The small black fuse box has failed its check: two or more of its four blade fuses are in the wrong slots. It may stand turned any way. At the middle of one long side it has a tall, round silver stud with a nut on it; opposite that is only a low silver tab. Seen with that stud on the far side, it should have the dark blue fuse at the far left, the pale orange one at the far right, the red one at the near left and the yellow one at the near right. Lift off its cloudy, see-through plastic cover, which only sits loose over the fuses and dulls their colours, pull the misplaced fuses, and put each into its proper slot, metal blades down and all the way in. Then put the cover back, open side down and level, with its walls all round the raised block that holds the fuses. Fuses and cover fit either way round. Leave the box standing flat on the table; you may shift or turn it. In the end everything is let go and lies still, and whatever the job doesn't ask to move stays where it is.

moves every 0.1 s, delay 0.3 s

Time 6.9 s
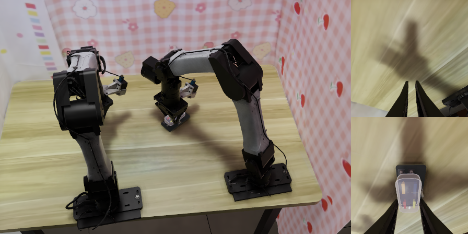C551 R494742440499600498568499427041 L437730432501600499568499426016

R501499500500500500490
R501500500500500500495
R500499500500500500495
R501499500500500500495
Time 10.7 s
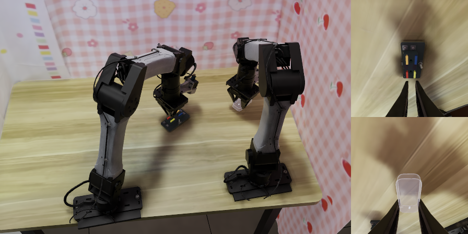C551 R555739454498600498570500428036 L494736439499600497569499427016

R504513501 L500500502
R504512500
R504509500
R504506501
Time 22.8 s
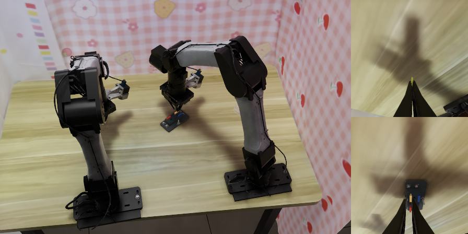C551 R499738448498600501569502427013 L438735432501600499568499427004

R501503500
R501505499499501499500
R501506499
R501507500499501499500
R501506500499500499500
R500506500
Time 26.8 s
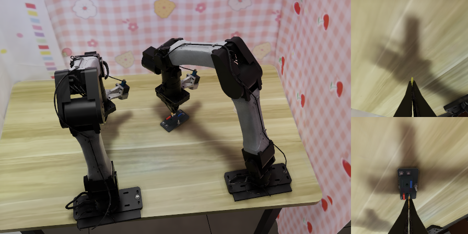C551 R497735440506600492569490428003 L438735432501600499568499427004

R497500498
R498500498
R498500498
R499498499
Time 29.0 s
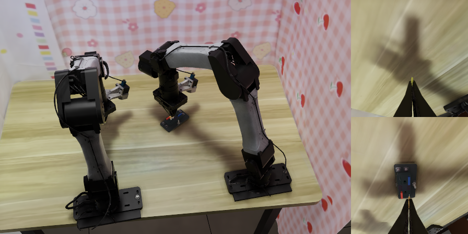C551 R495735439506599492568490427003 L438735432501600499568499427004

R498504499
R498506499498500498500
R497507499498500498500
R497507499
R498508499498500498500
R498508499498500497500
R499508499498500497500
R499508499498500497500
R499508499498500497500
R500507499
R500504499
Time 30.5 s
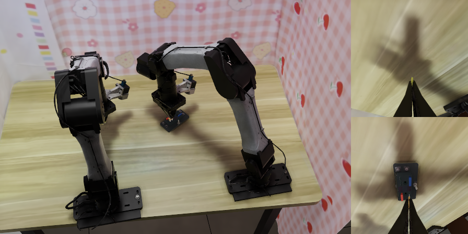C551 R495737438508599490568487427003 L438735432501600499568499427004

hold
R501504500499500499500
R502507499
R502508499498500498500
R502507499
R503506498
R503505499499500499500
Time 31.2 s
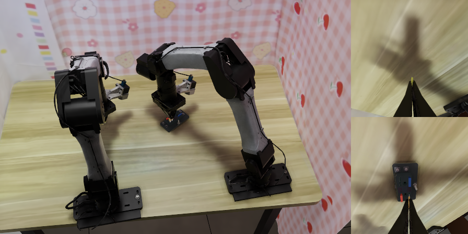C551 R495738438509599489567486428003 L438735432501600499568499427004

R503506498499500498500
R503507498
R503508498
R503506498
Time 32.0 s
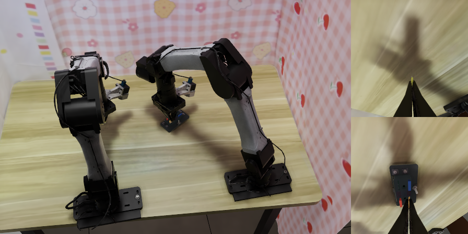C551 R495740438511599487567483428003 L438735432501600499568499427004

R503504499
R503504499
R503503499
R502503499
R502503499
R502502499
R501500499499500499514
R500498500500500500509
R499497501500500500505
R497497503
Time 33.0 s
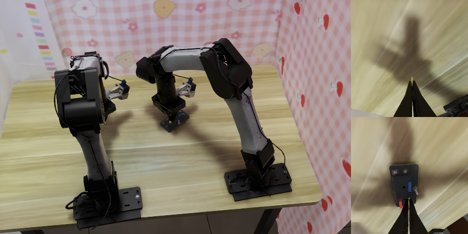C551 R496741437511598487567483428007 L438735432501600499568499427003

R497496503502500502500
R497494503
R496488504503500504500
R495482505505500506500
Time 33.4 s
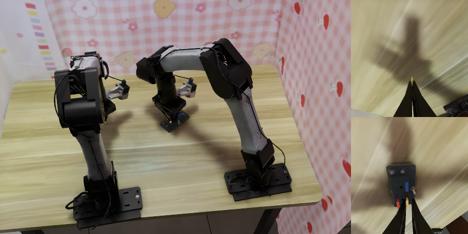C551 R496740437512598486567482428013 L438735432501600499568499427003

R494473505506500508500
R494464505508500510500
R494467507508500510500
R495474507508500509500
R494489509507500507500
R493497512507499506500
R493496512507499506500
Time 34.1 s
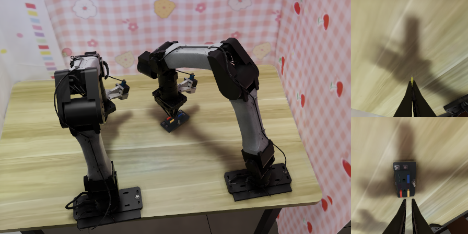C551 R495734438505600492568491427013 L438735432501600499568499427003

R492497512507499506500
R492497511507499506500
R492497510507500506500
R492494509506499506500
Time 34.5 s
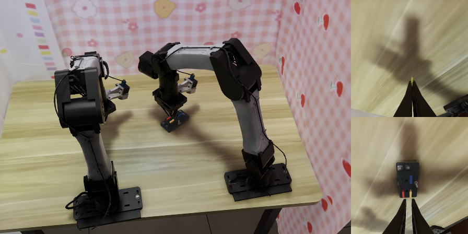C551 R495736439503600495568494427013 L438735432501600499568499427003

R492494508505499506500
R492494507505499505500
R493495505504499505500
R493493505504499504500
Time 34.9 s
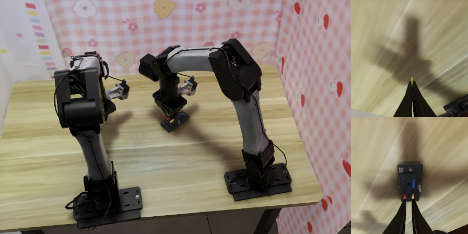C551 R494739439501600497568497427013 L438735432501600499568499427003

R493492505504499504500
R493491505504499504500
R494491504503499504500
R494491504503499504500
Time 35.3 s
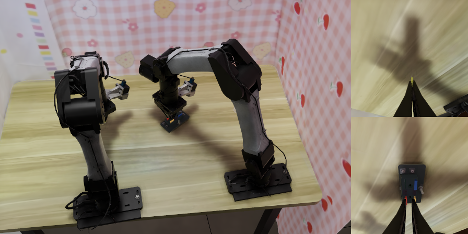C551 R494740440501600498568498427013 L438735432501600499568499427003

R494491504503499504500
R494491504503499504500
R495492503502500503500
R498494501
R499496500
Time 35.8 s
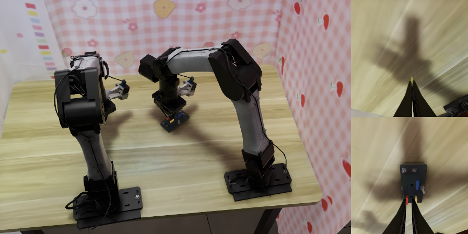C551 R493739440499600499568500427013 L438735432501600499568499427003

R499498500
hold
hold
hold
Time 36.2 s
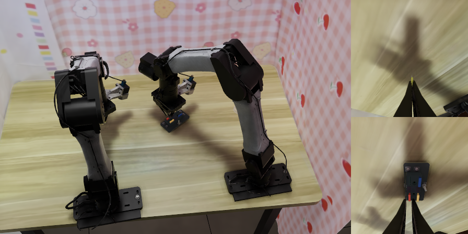C551 R492738441498600500569502427013 L438735432501600499568499427003

hold
hold
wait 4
R501503500500500499500
R501506499499500498500
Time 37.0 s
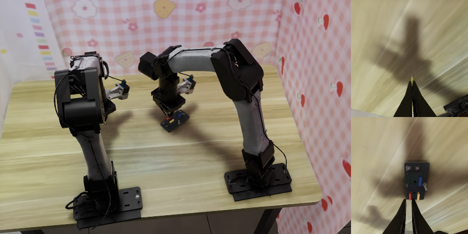C551 R492738440498600500569502427013 L438735432501600499568499427003

R501507499
R502510499498500498500
R503513499498500497500
R503514499497500496500
R504516498497500496500
R503515498497500496500
R503512499498500497500
R503511499498500497500
R503511499498500497500
R503511499498500497500
R503511499498500497500
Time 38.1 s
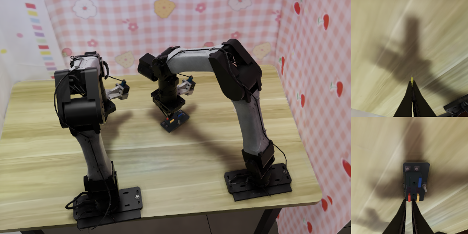C551 R492739440499600499569500427013 L438735432501600499568499427003

R503509499
R502505500
hold
hold
R501499500500500500495
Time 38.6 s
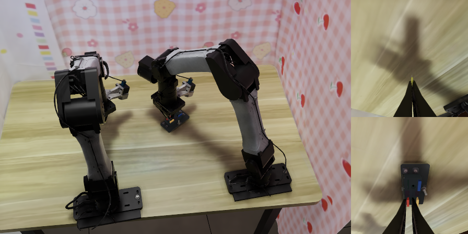C551 R493741440501600498569498427013 L438735432501600499568499427003

R501498500501500501495
R501497500501500501495
R501496500501500501495
R501495500
R501493500
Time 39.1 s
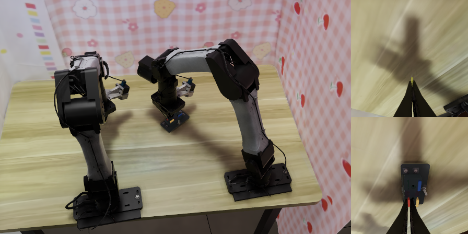C551 R493741440501600498569498427004 L438735432501600499568499427003

R500487501503500503500
R499480502504500505505
R499477502505500505500
R500474501505500506500
R502480499503500504500
R504485498
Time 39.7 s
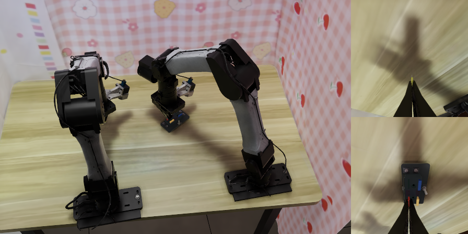C551 R492739440499600499569500427003 L438735432501600499568499427003

R507485500500500500500
R509480503499500499500
R511480509497500497500
R512483515495500495500
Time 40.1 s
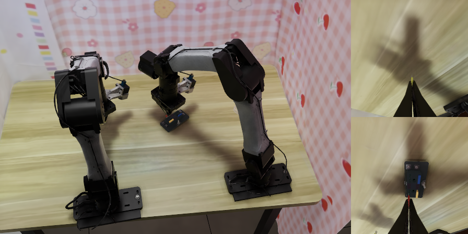C551 R492736440497600501569502427003 L438735432501600499568499427003

R512492512494500495500
R514503506493499493500
R514506501493499494500
R511504503494499495500
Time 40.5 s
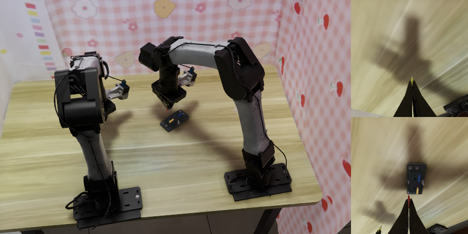C551 R493730445499600499568500427003 L438735432501600499568499427003

R509501505496499497500
R507502504497499498500
R507504502
R506506502
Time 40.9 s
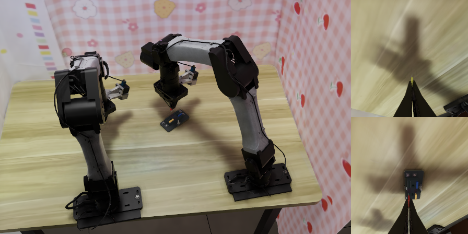C551 R496733446505600493568491427003 L438735432501600499568499427003

R505506502
R505505502
R504505501
R504504500
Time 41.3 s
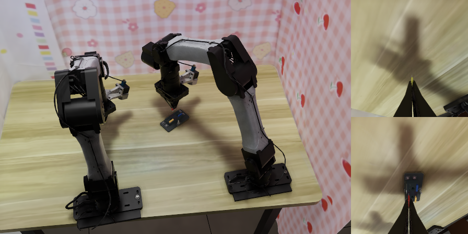C551 R497734446506599492568490428003 L438735432501600499568499427003

R504504500
R505504500
R504504500
R502502500
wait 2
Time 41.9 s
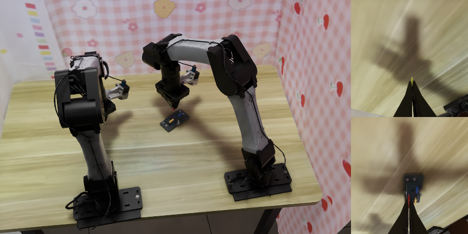C551 R498735447507599492568489428003 L438735432501600499568499427003

hold
R500501500
R500502500499501499500
R501503500498501498500
R501503501498502498500
R501501502498502498500
R501498503498502498500
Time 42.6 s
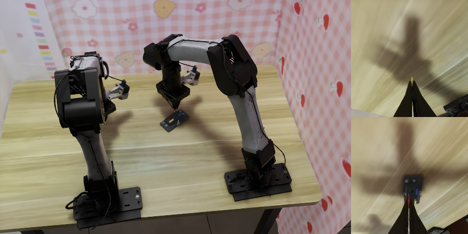C551 R498736447507599491568488428003 L438735432501600499568499427003

R501496503498502498500
R501497502498502498500
R501496501498502499500
R501495501
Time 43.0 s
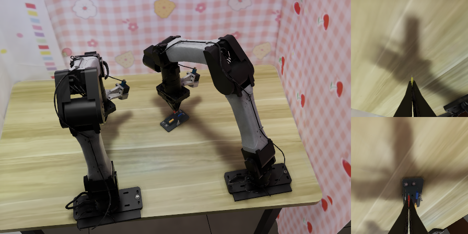C551 R498738447509599488568485428003 L438735432501600499568499427003

R500494501
R500494501
R500494501
R500495501
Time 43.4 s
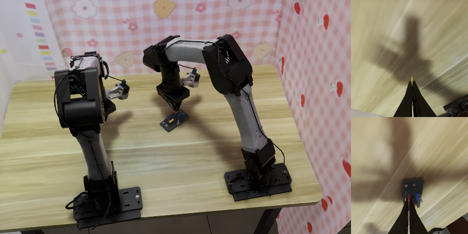C551 R499738447510599487567483428003 L438735432501600499568499427003

R501497500
hold
hold
hold
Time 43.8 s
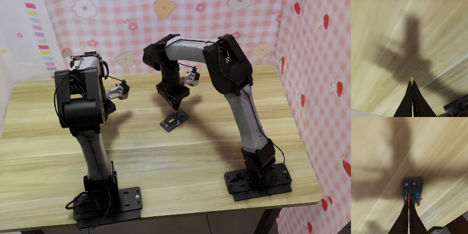C551 R499737447510599487567483428003 L438735432501600499568499427003

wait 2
R500504500500501499500
R500507499499501498500
R501508499
R501508498
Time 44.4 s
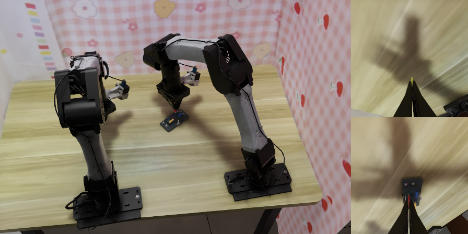C551 R499737447510599486567483427003 L438735432501600499568499427003

R501506498499500498500
R502507498
R502508498
R502509498499499498500
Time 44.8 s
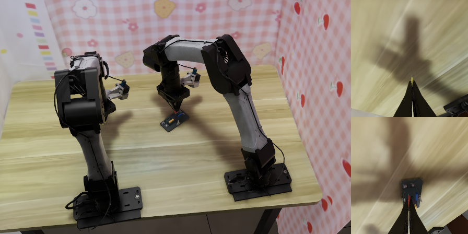C551 R499738447512598485566481427003 L438735432501600499568499427003

R502509498
R502508498
R502507498
R502505498
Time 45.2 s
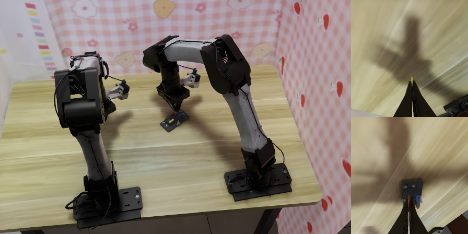C551 R499740447512598484565480427003 L438735432501600499568499427003

R502505498
R502505498
R501503499
R501503499
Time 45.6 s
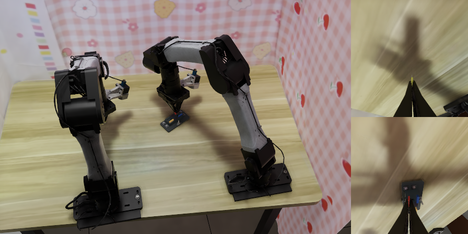C551 R499740447513598484565480427003 L438735432501600499568499427003

R501502500
R501502500
R501502500
R501502500
R502502500
R501500500500500499514
R500498500500500500509
R499497501501500500505
R497497504
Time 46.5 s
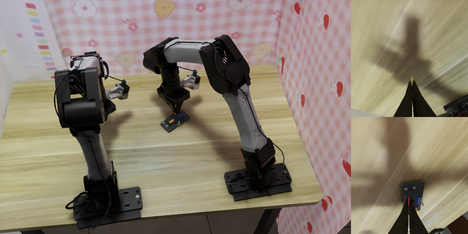C551 R500741446513598483565479427007 L438735432501600499568499427003

R497496503
R497495503
R496488504504500503500
R495482505505500505500
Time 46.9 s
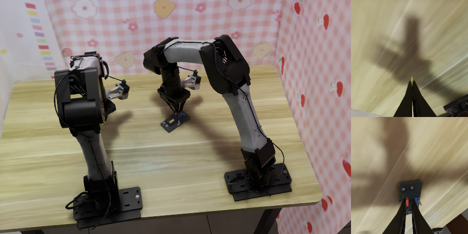C551 R500740446514597483565478427013 L438735432501600499568499427003

R495472506507500507500
R495461506510500509500
R505455506509500508500 L507499502
R516454506507500507500 L514499503
R530465506505500504500 L525498506499500499500
R543474506503499501500 L535497508498500499500
R541480505 L534496509
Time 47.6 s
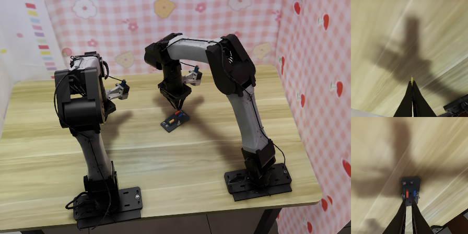C551 R501732447508599489566487426013 L439735432501600499568499427003

R538484506505497502512 L537496508497498498500
R536487506507496504512 L540495507496497498500
R538490508509496506507 L545496508496498498500
R524488511510497506500 L534497504497497498500
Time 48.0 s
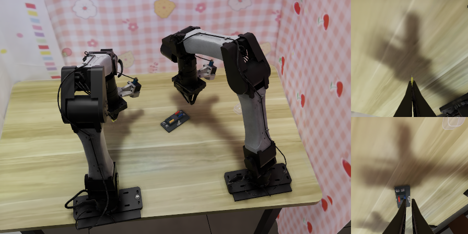C551 R514730448509599489565486425017 L449734435501600498566498425003

R522489515511496507510 L533497503497497498500
R524491516512495507510 L536496504496497497500
R532494514512495507505 L542495508496497497500
R524491515512497506500 L535497505496498497500
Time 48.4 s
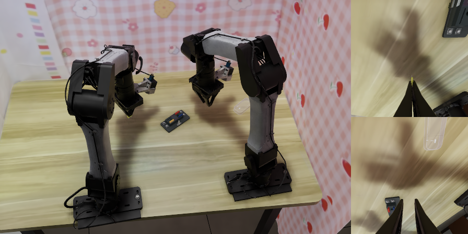C551 R526730449508599492565489425028 L461734437501600495565495424003

R522493516511496505510 L534497502496497498500
R524498517510495505510 L535497502495497498500
R530502514509495504506 L540496505496498498500
R525498514508496504500 L535498502496499498500
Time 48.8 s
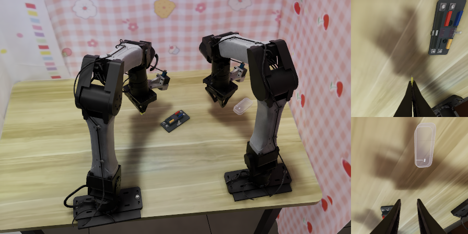C551 R537732450504600497566495425038 L472733440503600493565493424003

R518496515509495505507 L529501498496498498500
R514495515509495505507 L523502497496497499500
R513496512508496505500 L522503498496498499500
R511494512508496505500 L522503499497499499500
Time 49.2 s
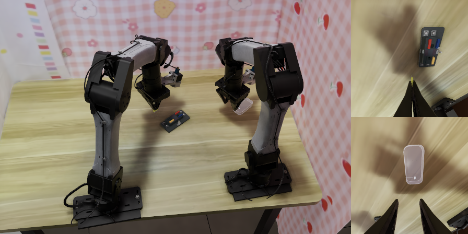C551 R547736451504600498566496425046 L483732443504600491564490424003

R507492513508496505500 L519503498497499499500
R503491513508496505500 L514502498
R502490512507497505500 L511503497
R502490511507498504500 L509505496
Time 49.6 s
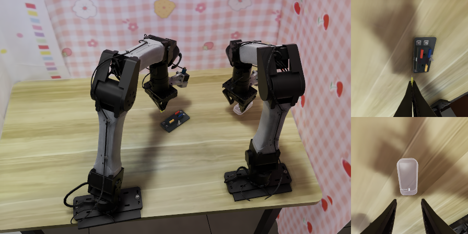C551 R553739451503600499567498426049 L488733443504599489565489424003

R503491510507498504500 L509507495
R503492510507498504500 L510509495
R502491510507498504500 L509510495
R499489511507498504500 L507510496
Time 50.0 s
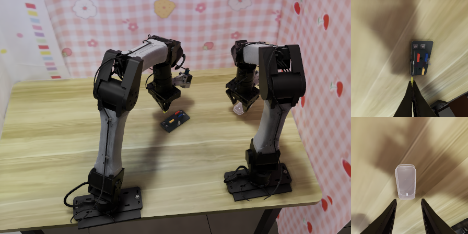C551 R556739452502600500568499427049 L490734443504599488565488425003

R497488511507498504500 L505508496
R495488511507499504500 L504507496
R496488510507499504500 L504506496
R496488510506499504500 L504506496
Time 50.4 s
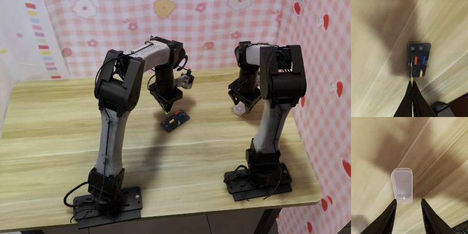C551 R557740452501600500569499427049 L492735443505599489565488425003

R496488510506499504500 L503505497
R496489509506500503500 L502504498
R497491508505500502500 L501502499
R498494506503500501500
